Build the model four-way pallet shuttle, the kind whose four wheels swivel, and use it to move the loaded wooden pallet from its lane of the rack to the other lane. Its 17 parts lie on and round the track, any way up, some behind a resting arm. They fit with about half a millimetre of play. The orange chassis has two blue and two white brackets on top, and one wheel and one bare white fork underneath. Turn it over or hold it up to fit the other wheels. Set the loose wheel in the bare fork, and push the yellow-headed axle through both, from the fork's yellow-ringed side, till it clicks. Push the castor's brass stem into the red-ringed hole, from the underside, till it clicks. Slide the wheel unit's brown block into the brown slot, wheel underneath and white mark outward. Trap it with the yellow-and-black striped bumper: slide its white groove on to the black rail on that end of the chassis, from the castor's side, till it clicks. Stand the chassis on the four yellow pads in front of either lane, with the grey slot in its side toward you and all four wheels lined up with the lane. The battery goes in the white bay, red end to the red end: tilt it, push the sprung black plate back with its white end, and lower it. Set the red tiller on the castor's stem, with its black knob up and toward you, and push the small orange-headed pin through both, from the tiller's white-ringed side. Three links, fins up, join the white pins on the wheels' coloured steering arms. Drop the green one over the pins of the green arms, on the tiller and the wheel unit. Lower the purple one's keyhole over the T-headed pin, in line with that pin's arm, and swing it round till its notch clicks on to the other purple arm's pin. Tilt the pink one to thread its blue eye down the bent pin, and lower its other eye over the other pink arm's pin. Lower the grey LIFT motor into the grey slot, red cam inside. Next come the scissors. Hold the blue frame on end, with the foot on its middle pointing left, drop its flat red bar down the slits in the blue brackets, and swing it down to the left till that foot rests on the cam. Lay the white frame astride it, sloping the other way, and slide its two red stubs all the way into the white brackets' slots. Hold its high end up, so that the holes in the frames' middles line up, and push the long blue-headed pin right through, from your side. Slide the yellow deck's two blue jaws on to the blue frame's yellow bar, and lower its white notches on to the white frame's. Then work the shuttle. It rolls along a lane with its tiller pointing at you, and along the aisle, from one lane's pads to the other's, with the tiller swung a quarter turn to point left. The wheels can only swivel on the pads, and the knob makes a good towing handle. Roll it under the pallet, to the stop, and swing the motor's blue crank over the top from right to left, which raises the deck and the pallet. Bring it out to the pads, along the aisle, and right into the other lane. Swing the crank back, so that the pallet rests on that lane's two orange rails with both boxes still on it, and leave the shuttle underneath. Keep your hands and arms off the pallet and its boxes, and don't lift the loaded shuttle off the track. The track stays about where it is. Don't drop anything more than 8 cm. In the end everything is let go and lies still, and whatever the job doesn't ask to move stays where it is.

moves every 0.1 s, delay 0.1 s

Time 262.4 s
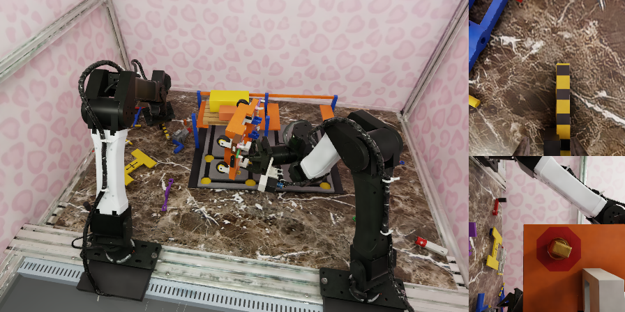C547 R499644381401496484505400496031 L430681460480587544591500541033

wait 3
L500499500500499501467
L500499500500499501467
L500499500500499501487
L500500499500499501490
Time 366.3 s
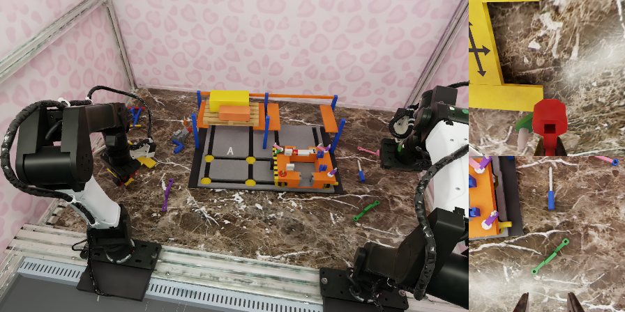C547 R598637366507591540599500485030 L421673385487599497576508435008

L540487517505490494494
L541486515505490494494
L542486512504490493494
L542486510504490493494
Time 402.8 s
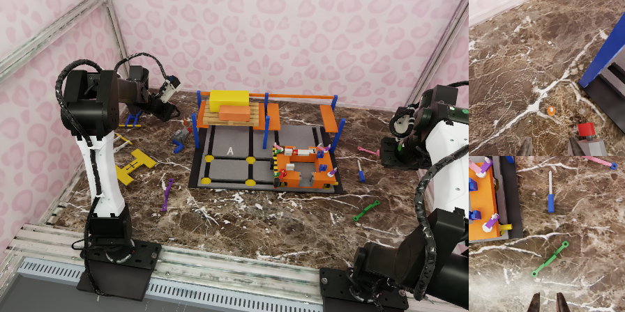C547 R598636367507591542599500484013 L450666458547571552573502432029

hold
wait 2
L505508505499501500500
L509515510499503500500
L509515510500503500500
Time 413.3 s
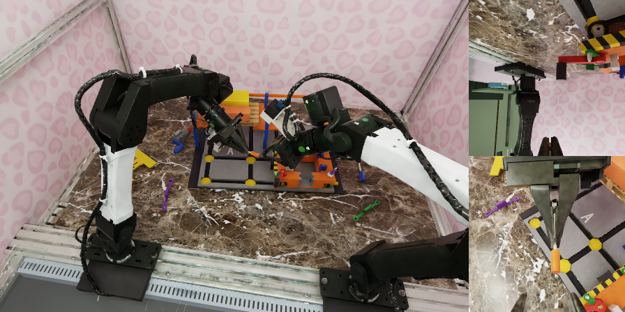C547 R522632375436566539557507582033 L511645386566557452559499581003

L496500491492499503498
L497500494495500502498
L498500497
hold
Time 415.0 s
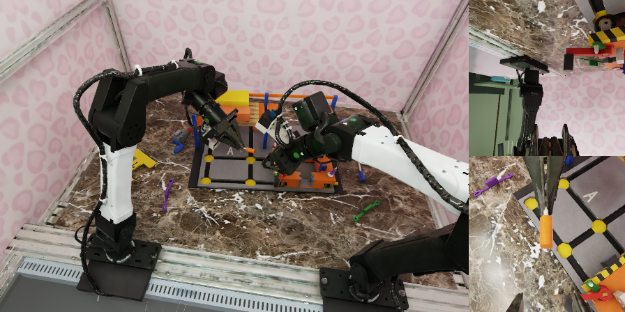C547 R523641374446577535559506580038 L506640386566557451559500580003

R514530491493504486500 L463477514532507498498
R513527492493504487500 L463480513532508499498
R511520493495503491500 L461485513532509501498
R509515494496502494500 L460490513532509503498
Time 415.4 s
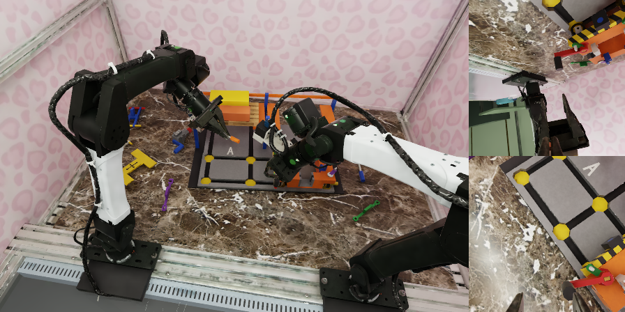C547 R526648372457585532562502579038 L496634391566566465563477574003

R507510495497502497500 L459495512532510504498
R505509495497501497500 L458499510531510506498
R505509495497501498500 L457502510531511507498
R505508495497501498500 L457503511531511508498
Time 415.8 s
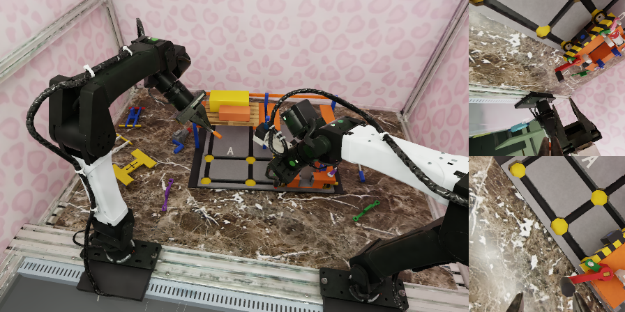C547 R527649372459586531562501578038 L485631395563574479568460561003

R504508495497501498500 L457504511531511510498
R503506496 L457504512532511511498
R502504498 L457504512532512512498
R500502499 L456504513532512514498
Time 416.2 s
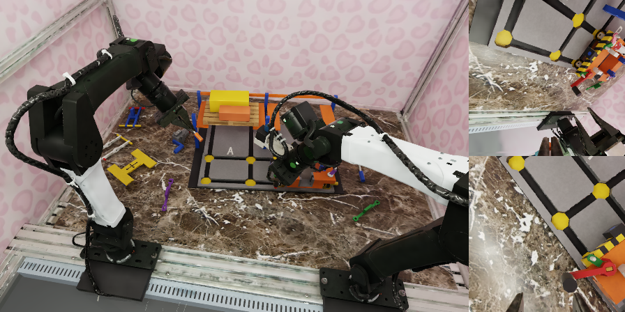C547 R528650371461587530563502578038 L473632396557582492576452544003

L455504513531513515498
L454504512531513517498
L454503511530513519498
L453503510529513520498
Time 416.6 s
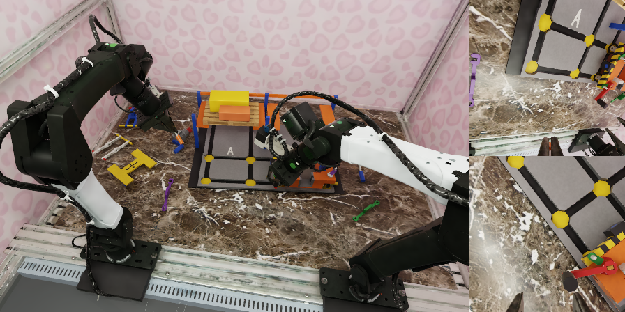C547 R528651371461587530563502577038 L460634396547588506585453524003

L453502510528513521498
L451502510527512523498
L452501509525513524498
L455500508523512524498
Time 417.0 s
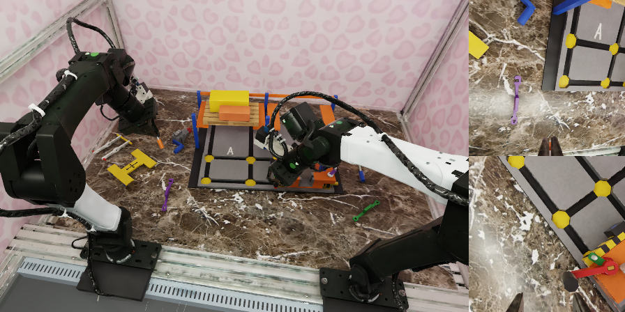C547 R528651371461587529563502578038 L448635395535592520593464506003

L463499509519510521498
L468499509517508519498
L471498509515507517498
L472497508514505516498
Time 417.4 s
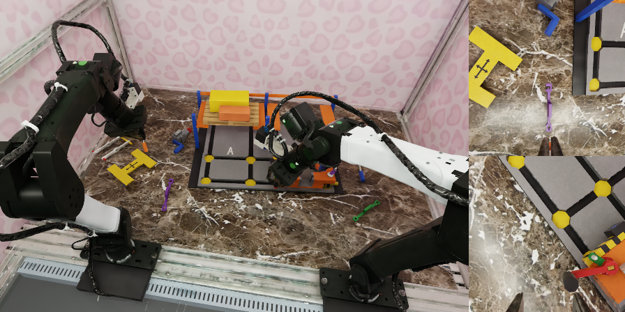C547 R528651371461587529563502578038 L439636394523593528597478493003

L475495509513504515498
L480495510512503513498
L481495510511502512498
L481496509510502511498
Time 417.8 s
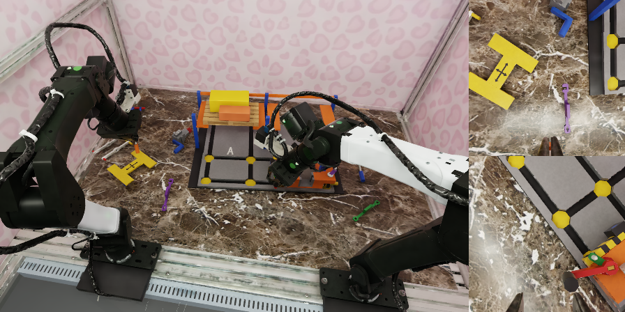C547 R528651371461587529563502578039 L435637393517593532598487487003

L480495509510501511498
L480495508510501511498
L483494509510501510498
L486494509510501509498
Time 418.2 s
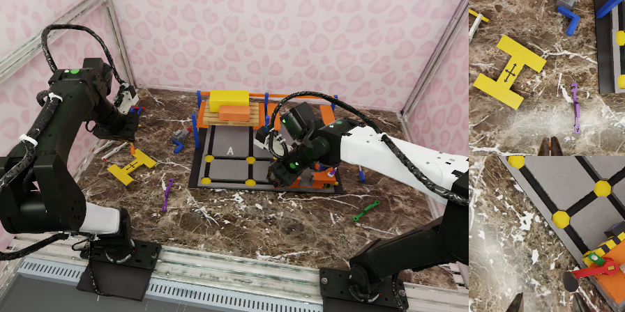C547 R528651371461587529563502578039 L432637392513593533598492484003

L488494511509500507498
L489494511508499507498
L490494511508499506498
L490494511508499506498
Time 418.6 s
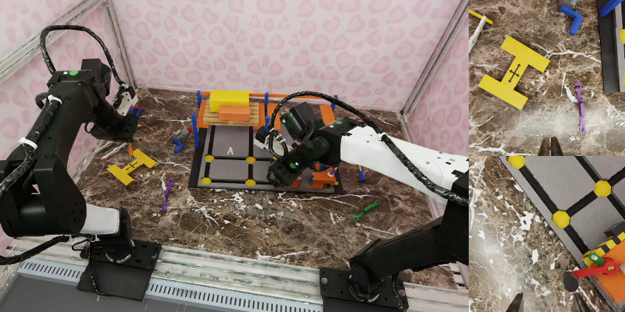C547 R528651371461587529563502578039 L431637392511593535598495483003

L492494510507499505498
L494495508505499503498
L496497505503499502498
L498499503
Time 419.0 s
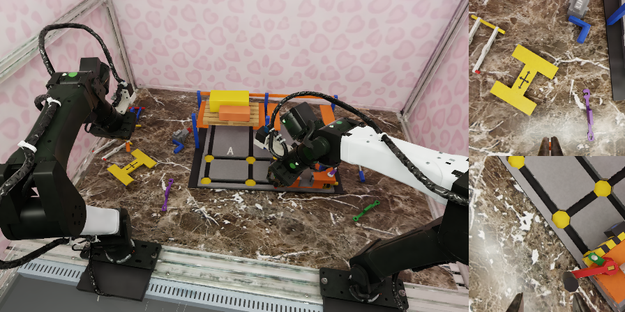C547 R528651371461587529563502578039 L429636395507591540599500483003

hold
hold
hold
L501501499
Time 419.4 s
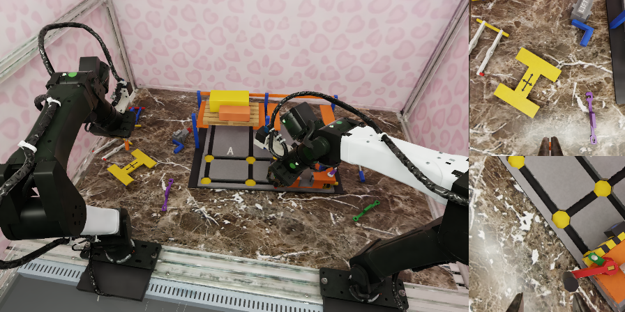C547 R528651371461587529563502578039 L428636395506591541599501484003

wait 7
R490497503501500503500
R480493506502500506500
R467488510503500510500
R458481515505501514500
R461477516506502514500
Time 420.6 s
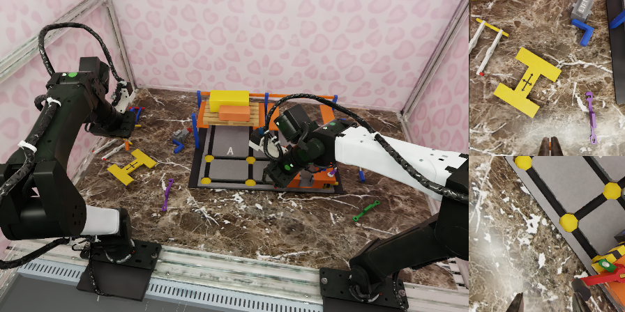C547 R523652370460587528562504578039 L428636395506591541599501484003

R462475515506502515500
R465475513505501514500
R466477512504501514500
R473480510503501512500
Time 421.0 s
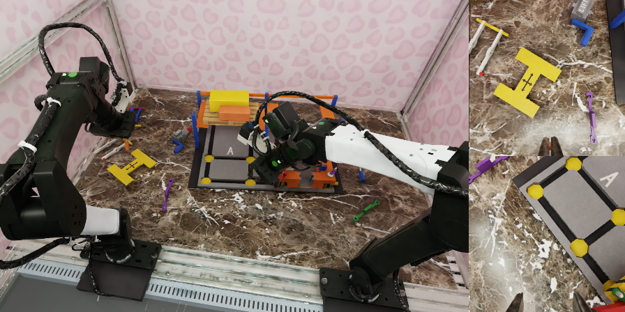C547 R514649372453583530563507578039 L428636395506591541599501484003

R476481509503500511500
R478481508503500510500
R478480508504500510500
R479481507504500510500
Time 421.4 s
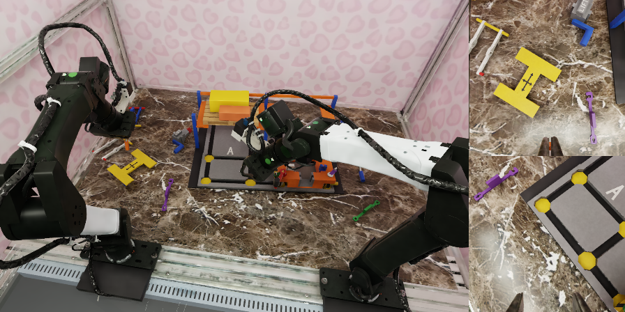C547 R509647373449580531563511577039 L428636395506591541599501484003

R482482507504500509500
R483482508503499508500
R482482507503499508500
R481482507503499509500
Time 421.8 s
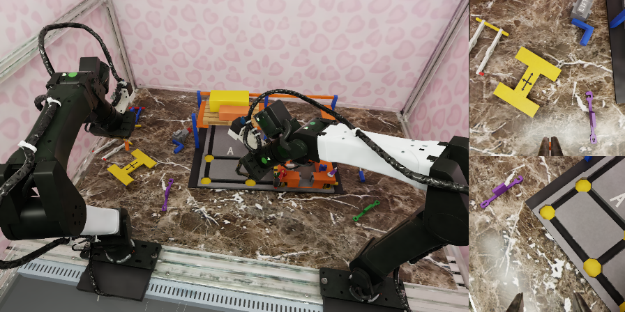C547 R507646374447579531563512577039 L428636395506591541599501484003

R483483506503499508500
R486484506503499508500
R488484506504499507500
R489484506504499507500
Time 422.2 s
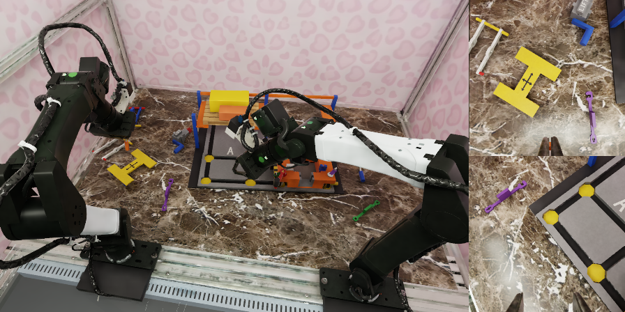C547 R505646374445577531562513577039 L428636395506591541599501484003

R490485506504499506500
R490486505503499506500
R492487505503499505500
R494490503502500504500
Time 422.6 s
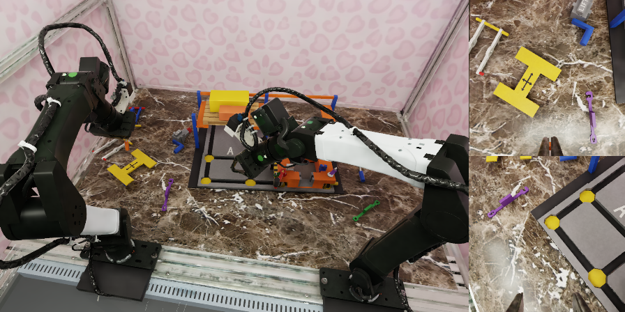C547 R503644374443575532562514577039 L428636395506591541599501484003

R496494502
R499497501
hold
hold
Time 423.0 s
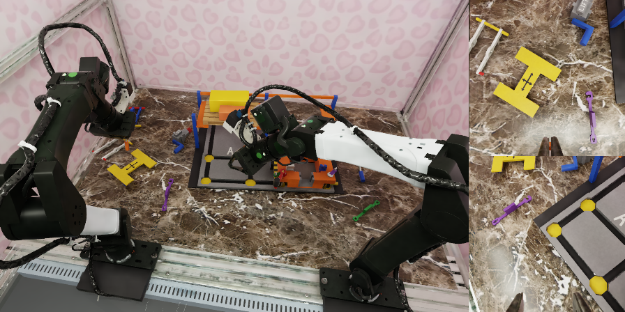C547 R502642375440573533561515578039 L428636395506591541599501484003

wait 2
R514502500499504497500
R527504501498508495500
R542507499497512491500
R553510496496515488500
R556516493494515487500
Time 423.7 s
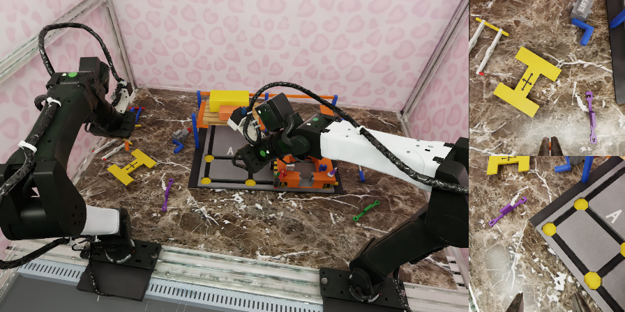C547 R506640376443573536565514575039 L428636395506591541599501484003

R558523488492515485500
R559527485491515484500
R560527483491516483500
R561526481492516483500
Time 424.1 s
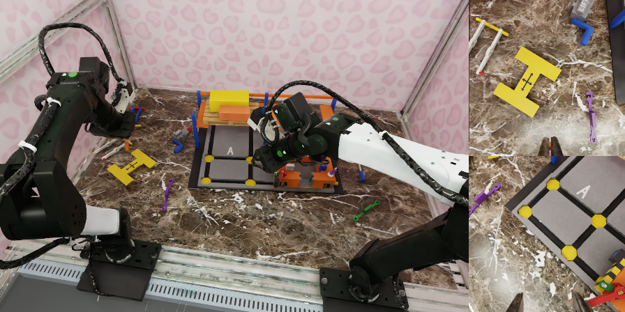C547 R519640375453578541575511565039 L428636395506591541599501484003

R562525480492516483500
R562525479491516482500
R560524477491515482500
R556524477491514483500
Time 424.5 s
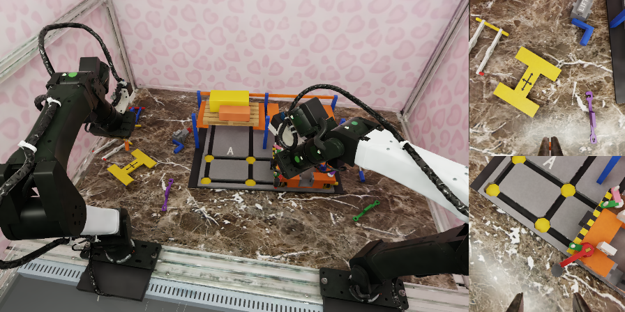C547 R533642371467584544584505553039 L428636395506591541599501484003

R551524476491512484500
R542521480492510487500
R536520481493508488500
R533519482493507488500
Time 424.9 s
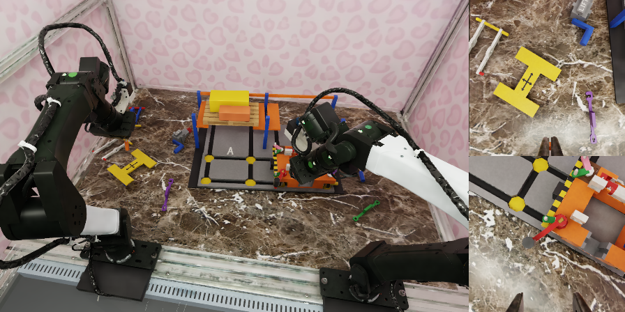C547 R543644368479587544589499545039 L428636395506591541599501484003

R531518482493507489500
R529517483493507489500
R526517485494506490500
R525517485494505491500
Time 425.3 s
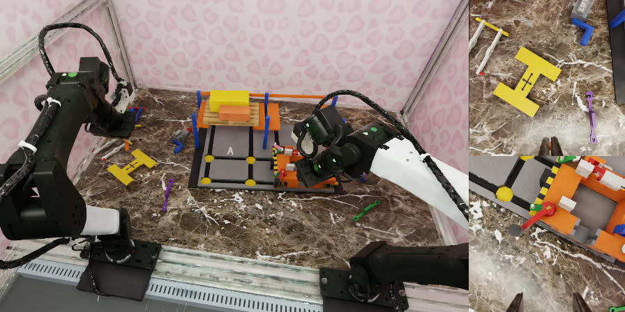C547 R548645366484588544591496541039 L428636395506591541599501484003

R525517485494505491500
R525516485494505491500
R525516485494505490500
R522516486494504491500
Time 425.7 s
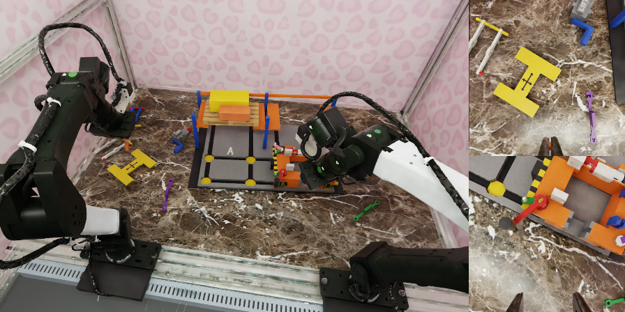C547 R550645365486589544592495539039 L428636395506591541599501484003

R520516487494504492500
R518515488494503492500
R517515489494503493500
R516515489494503493500
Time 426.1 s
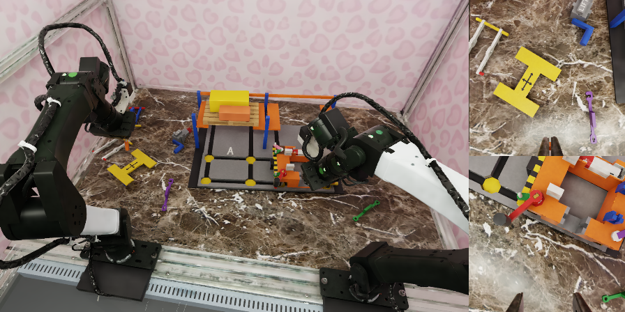C547 R552646364488589543592494538039 L428636395506591541599501484003

R516515489494503493500
R513512490495502494500
R509507494497501496500
R505503497
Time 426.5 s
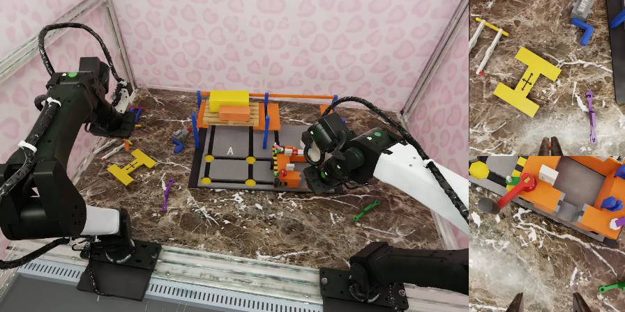C547 R555649362493592540593491536039 L428636395506591541599501484003

R502501499
hold
hold
hold
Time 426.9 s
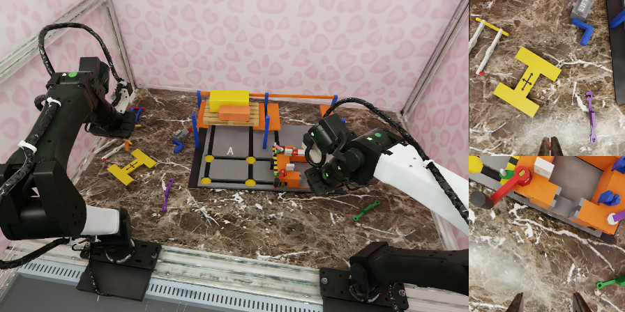C547 R556649361495592539593490536039 L428636395506591541599501484003

R491498510501499501500
R483496519502499503500
R474494530503499504500
R466488541505500507500
R463483544508500509500
R460485544508500510500
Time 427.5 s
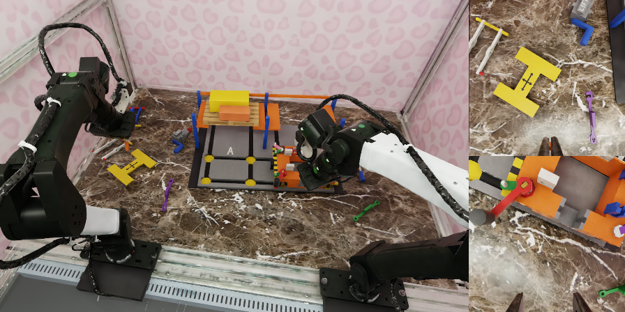C547 R552651367496593536593490536039 L428636395506591541599501484003

R459488542507499510500
R457489543507499510500
R457491543507499511500
R458491540507499511500
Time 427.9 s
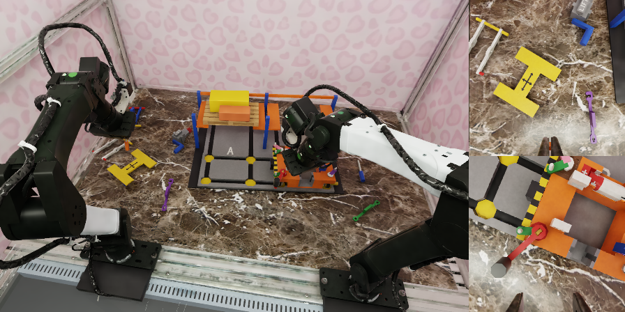C547 R543651378493592539593492535039 L428636395506591541599501484003

R462492535507499510500
R468490527506499509500
R471490524506499509500
R473491522505499508500
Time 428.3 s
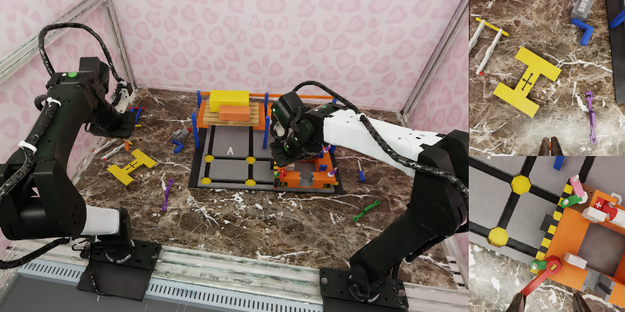C547 R536652386490591541594495535039 L428636395506591541599501484003

R474492521505499508500
R475492519504498508500
R478491516504498507500
R478490516504498507500
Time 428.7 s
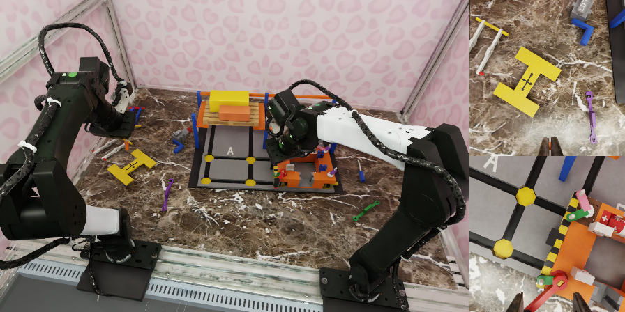C547 R533653390488590542594497534039 L428636395506591541599501484003

R478491516504499507500
R478492516504499507500
R478492515504499507500
R480491513504498506500
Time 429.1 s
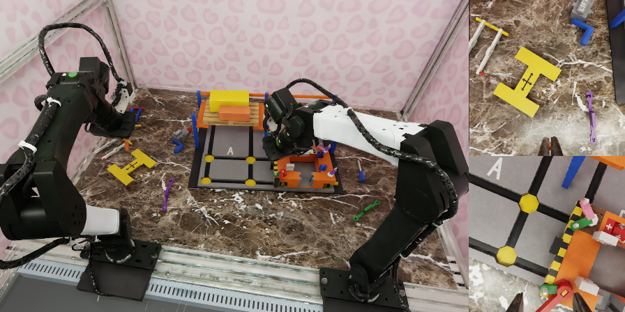C547 R532653392487590542594498534039 L428636395506591541599501484003

R481490512504498506500
R483490510504498506500
R484490509504498506500
R484490509504498506500
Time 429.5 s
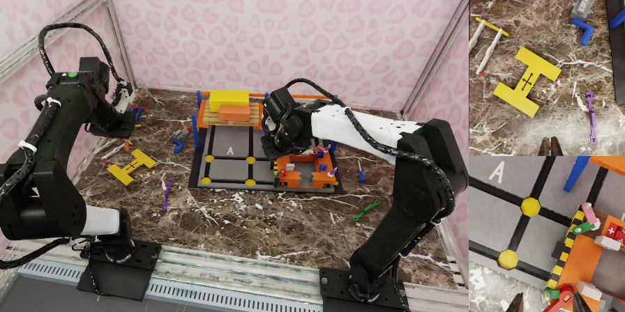C547 R531653393486589543594498534039 L428636395506591541599501484003

R484491509503498505500
R486492508503499505500
R491494506502499503500
R496498502
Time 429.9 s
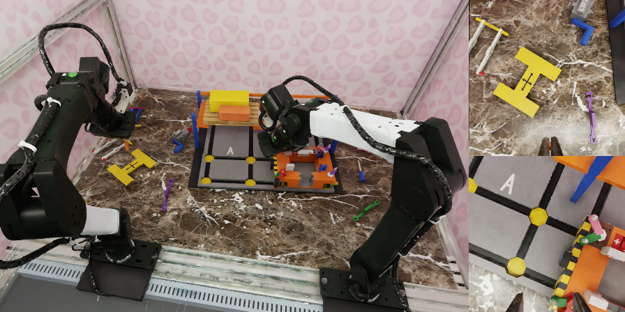C547 R527651395482588545594501535039 L428636395506591541599501484003

hold
hold
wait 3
R496499489500494499500
R492498479499488497500
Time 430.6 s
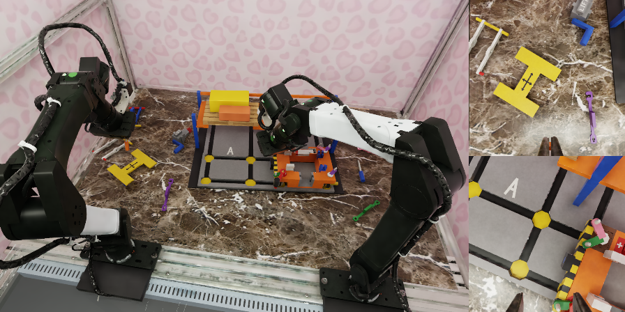C547 R526651395481587545593502536039 L428636395506591541599501484003

R489498467499481496500
R492497459499477494500
R497498453498475493500
R499500452498475492500
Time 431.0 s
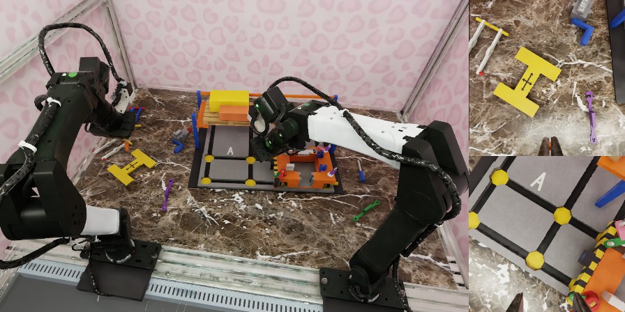C547 R521649388475587543586500551039 L428636395506591541599501484003

R501504451497475492500
R503507450497474491500
R505508451497474491500
R507507451497474491500
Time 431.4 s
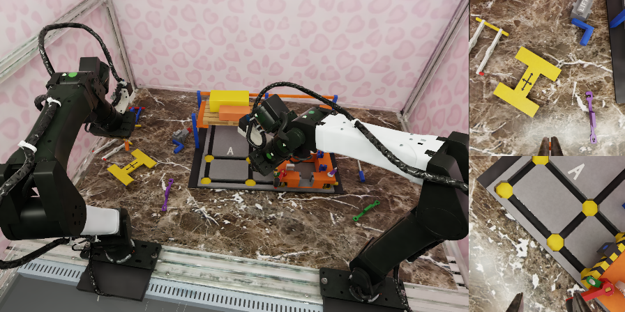C547 R518647376469588537571495570039 L428636395506591541599501484003

R508508452498474492500
R509508451498474492500
R511510452498474492500
R512509456498476492500
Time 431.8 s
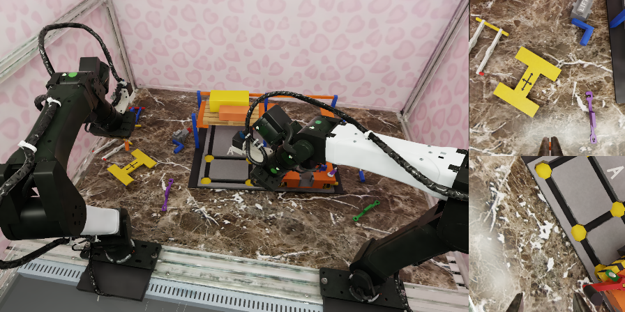C547 R516647364465589530551492586039 L428636395506591541599501484003

R513510465497481493500
R513511469497484493500
R513512473497486494500
R514512473497487494500
